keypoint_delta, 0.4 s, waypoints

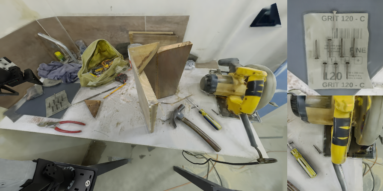R 384 143 125, 4 89 46, 99 1 -11, 93. L -536 301 250, -12 98 18, 83 -1 56, 92. Camera 457, -5 84 54, 100 6 0

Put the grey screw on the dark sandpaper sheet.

R500500500495500501504500500 L503496496508501496500501491
